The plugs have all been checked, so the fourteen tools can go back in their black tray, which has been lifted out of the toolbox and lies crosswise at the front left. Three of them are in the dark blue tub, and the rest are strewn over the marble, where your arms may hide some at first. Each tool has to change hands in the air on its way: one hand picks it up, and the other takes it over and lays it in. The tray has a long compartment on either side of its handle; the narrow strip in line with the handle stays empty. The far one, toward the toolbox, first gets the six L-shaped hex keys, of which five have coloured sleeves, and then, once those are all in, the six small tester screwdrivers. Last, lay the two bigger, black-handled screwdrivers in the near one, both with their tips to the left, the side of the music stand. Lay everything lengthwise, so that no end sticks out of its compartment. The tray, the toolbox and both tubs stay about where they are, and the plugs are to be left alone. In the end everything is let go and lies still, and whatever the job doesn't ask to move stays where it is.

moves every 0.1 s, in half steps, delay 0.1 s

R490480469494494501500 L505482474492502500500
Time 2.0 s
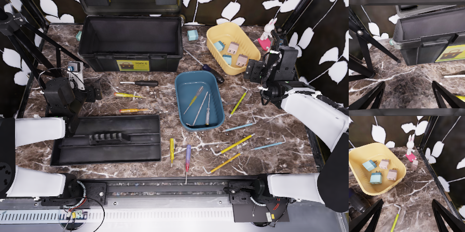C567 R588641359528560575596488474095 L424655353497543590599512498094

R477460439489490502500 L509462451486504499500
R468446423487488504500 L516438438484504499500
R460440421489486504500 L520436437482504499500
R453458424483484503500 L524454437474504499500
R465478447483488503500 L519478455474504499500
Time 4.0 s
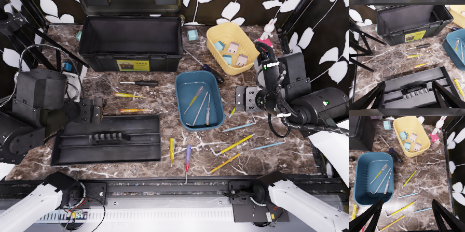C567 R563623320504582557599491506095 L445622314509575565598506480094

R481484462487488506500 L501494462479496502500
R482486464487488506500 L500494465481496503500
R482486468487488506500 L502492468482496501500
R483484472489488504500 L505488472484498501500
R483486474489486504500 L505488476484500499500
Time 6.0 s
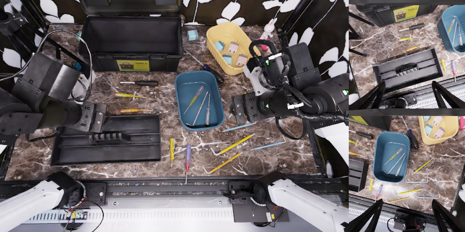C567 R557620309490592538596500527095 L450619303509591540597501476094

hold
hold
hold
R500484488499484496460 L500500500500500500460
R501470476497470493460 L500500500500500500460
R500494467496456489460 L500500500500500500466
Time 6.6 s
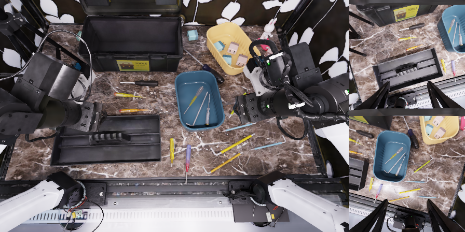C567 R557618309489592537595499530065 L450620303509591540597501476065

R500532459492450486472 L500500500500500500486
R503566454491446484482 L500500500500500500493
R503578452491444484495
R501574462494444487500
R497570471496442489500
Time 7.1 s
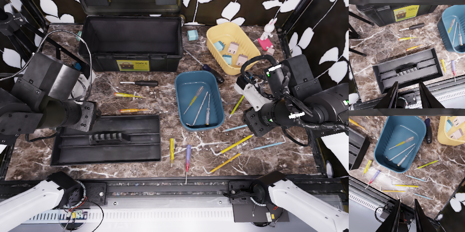C567 R558625301487595529582494557028 L450620303509591540597501476042

R496566479498442489500
R496564481498442489500
R496558481500442490500
R497556483498442491500
R497554483498442491500
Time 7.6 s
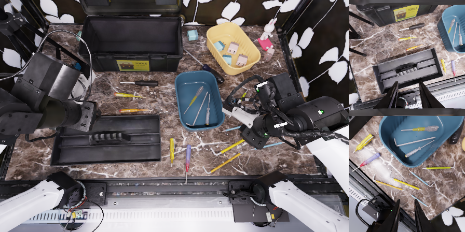C567 R558637297487597520558491581028 L450620303509591540597501476042

R497554483498442491500
R497552483496442489500
R497552485494442489500
R499550485494442489500
R499550485492442488500
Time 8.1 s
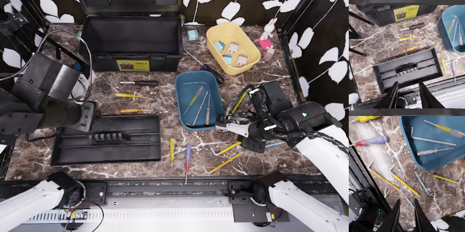C567 R559646295488598514527490596028 L450620303509591540597501476042

R499546484492442488500
R499544484492442486500
R499544482492440486500
R503542482491440484500
R505542483491440484500
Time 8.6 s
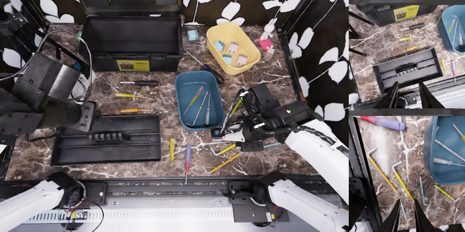C567 R558652294491599508494492599028 L450620303509591540597501476042

R507540483491440482500
R507538483491442482500
R507536485491442482500
R507536485492458486500
R507536483494474491500
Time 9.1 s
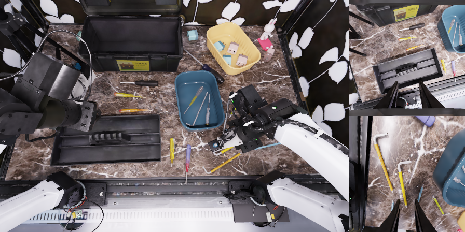C567 R557657295497600503461496592028 L450620303509591540597501476042

R508534481493486493500
R507526483495492493500
R508526481493494493500
R508528479493496493500
R511530476493496495500
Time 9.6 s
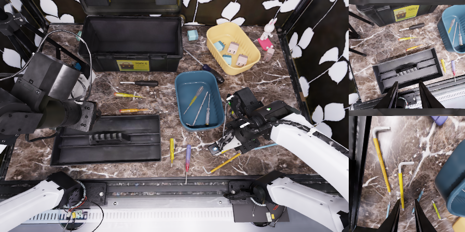C567 R557660295498600503455496589028 L450620303509591540597501476042

R511526476493496495500
R508520477493496495500
R508514481493496495500
R508512479493496495500
R508512479493498495500
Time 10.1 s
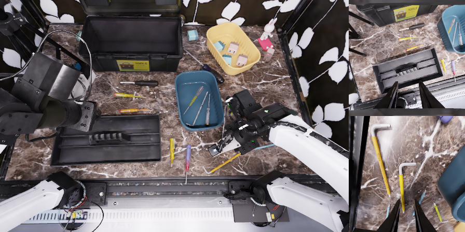C567 R558662294498600503454496589028 L450620303509591540597501476042

R508512479493498495500
R508512481493498495500
R507508485495498495500
R506504491
R503502493
R503502494
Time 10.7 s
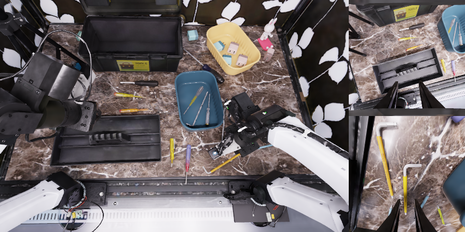C567 R558664292500600501453499588028 L450620303509591540597501476042

R501500496
hold
hold
hold
hold
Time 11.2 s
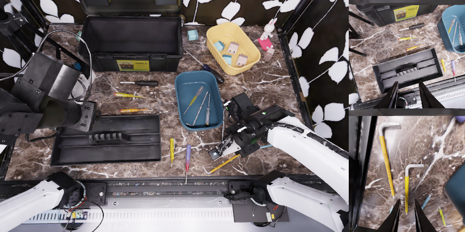C567 R559664292501600500452500588028 L450620303509591540597501476042

hold
R501516506
R504532511
R504542511
R500540512
R497528516507500503500
R497522518507500503500
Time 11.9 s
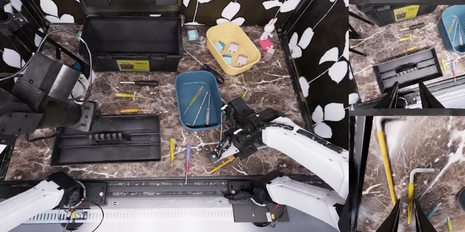C567 R560670290503600497452504588028 L450620303509591540597501476042

R497518518507500503500
R500518512507500503500
R500512512507500503500
R500506512506500503500
R500506512506500503500
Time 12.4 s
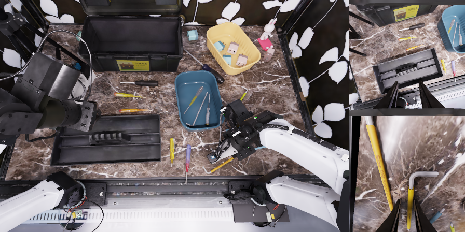C567 R559673290502600497452503588028 L450620303509591540597501476042

R500506512506500503500
R500506512506500503500
R500506512506502503500
R500506512506502503472
R500506512506502503472
R494506521509502506490
R493506525511502506492
R493506525511502506492
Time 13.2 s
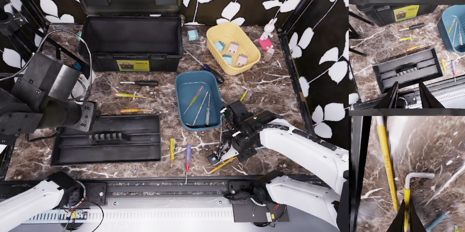C567 R560673288504600495452507587009 L450619303509591540597501476042

R493506525511502506492
R487476526512506510492 L522496514506510491500
R483446527515508515492 L545492529511518484500
R483444527515510515492 L545492531513518484500
R474428528516518523492 L556498535516524483500
R473428523512526531492 L562504536518528479500
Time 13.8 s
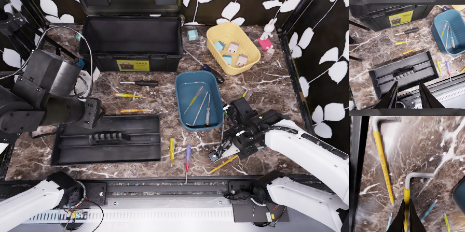C567 R559668291499600501453499588009 L454618305516589542596496472042

R467420524513532539492 L571512536521534475500
R460414529516534546492 L575510535524538472500
R452412529515534550492 L577502533528538471500
R447412531512532553492 L577492533533538468500
R441412533512532555492 L574486530533538468500
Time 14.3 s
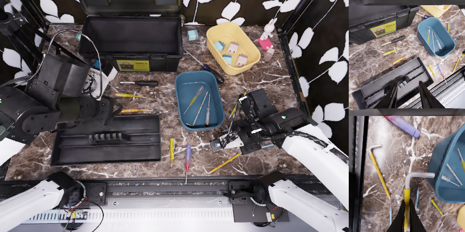C567 R554655295480597511472483595009 L465623310535582545588487455042

R438410539511530557492 L572484528533538466500
R431408544511528559492 L568480525533538466500
R427404551511526561492 L563480522535538466500
R442420546513518549492 L548476517530530473500
R440418550513518549492 L546472515530530473500
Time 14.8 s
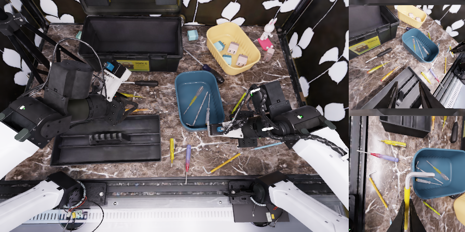C567 R545644299457589518494478597009 L475625314557569545575479437042

R435412553514518554492 L546472513530530471500
R442418550516514546492 L537480509525526478500
R437412553515512550492 L535484507525528476500
R428406556514510554492 L539482509527530475500
R435412551515508548492 L531488508525526478500
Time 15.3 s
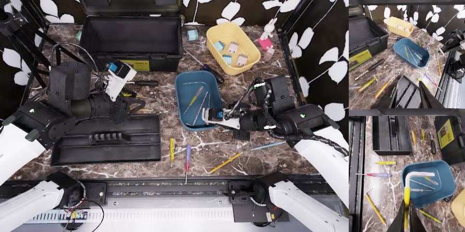C567 R538637304442578524510478597009 L481623315571556543562478425042

R427406551515504552492 L534488504525528478500
R421400550514504556492 L534480504527530475500
R428406547513502551492 L530484504525526478500
R424400547514500556492 L530484502527528477500
R420394546513498561492 L533482500530532473500
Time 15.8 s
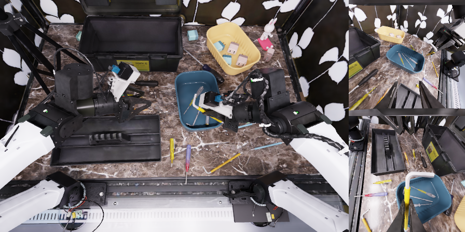C567 R527629310428564526520483596009 L486623316582544537549478416042

R417396539510494567492 L533482498532536470500
R423400532507488569492 L533482498533536468500
R431410521505484568492 L532474494537538466500
R436410516506478566492 L528470491537538466500
R441412509508472565492 L525468488539538465500
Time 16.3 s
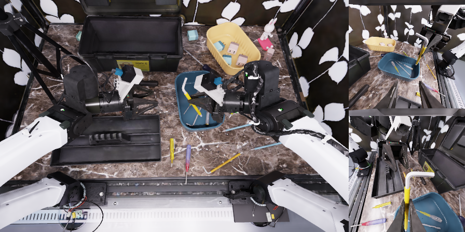C567 R515622315411539524524495597009 L492625317593527525531481407042

R446410504510468563492 L523470486537538464500
R452420497511462559492 L519478485537540466500
R456428494511456557492 L515484485537538466500
R463430493516464544492 L515480487530528473500
R472432488521476530492 L515474485524518480500
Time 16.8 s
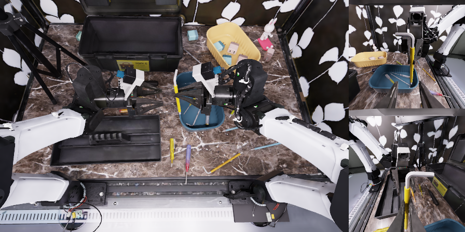C567 R506619318401512508509510599009 L497625318599508508509490401042

R478428486526484521492 L515466485521512488500
R481434490525490517492 L514472488516508493500
R482438497522494514492 L520476490509506496500
R480438500520496512492 L522474490507504495500
R483444503518498512492 L516480493507502497500
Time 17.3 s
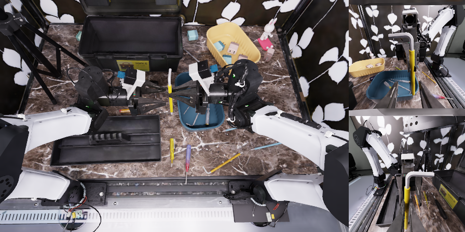C567 R501615316400505500500509600009 L500622317600501502502497400042

R491450506519500510492 L509486498
R497458507517502509492 L502488500
R498460510517502509492 L502488500
R498460510517502509492 L502488498
R498460508517502509492 L502488498507500497500
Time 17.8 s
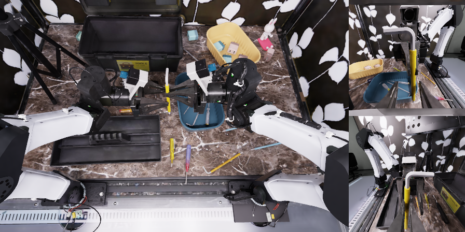C567 R500613315400504498498508600009 L501621316600501501501497400042

R498464508515502509492 L502488498505500497500
R499472506511502506492 L500488498
R500482502507502503492 L500490498
R500490500 L500490498
R500496500 L500492500
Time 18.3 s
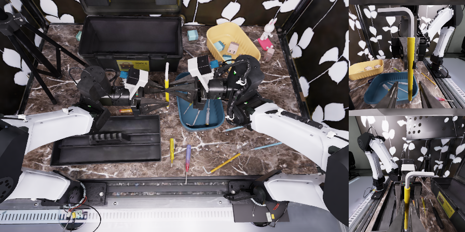C567 R500609317400501499499502600009 L502620316600501502502499400042

hold
hold
R500498498
hold
hold
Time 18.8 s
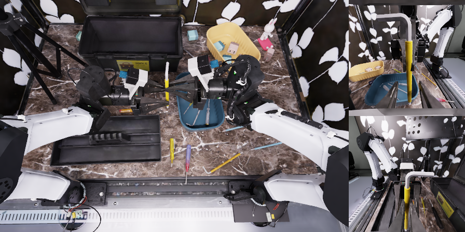C567 R500608317400501499499501600009 L502619316600500501501500400042

hold
hold
hold
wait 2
L500502500500500500460
L500502500500500500460
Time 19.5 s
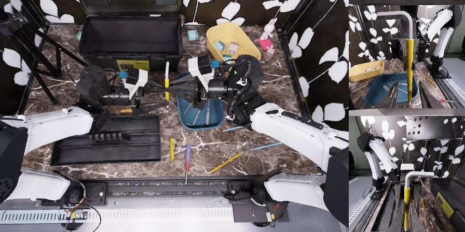C567 R500608317400500499499501600009 L502619316600500501501499400031

L500502500500500500481
L500502502500498500491
L500502502500498500491
L500502502500498500491
R500500498500498500522
R500500498500498500522
R500500498500498500517
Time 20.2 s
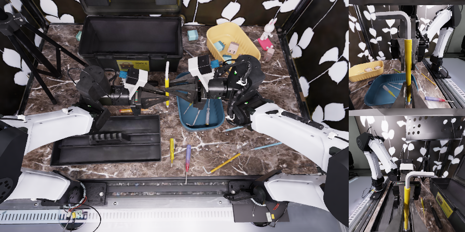C567 R500608317400500500500501600021 L502619316600500501501500400009

hold
L499502496
L499502496
R527512499500504498500 L472514495499498504491
R551524500501508494500 L444526493498492508491
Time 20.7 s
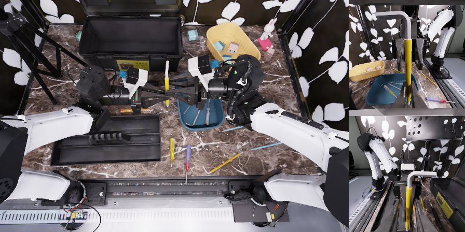C567 R500608317400500499499500600030 L502619317600500502502500400009

R553528498501508494500 L442526493500492508491
R563546500500514488500 L433528489501486515491
R567562499501520482500 L432534485501482518491
R569566499500522480500 L430538483498480522491
R574568498503524476500 L428544484497478526491
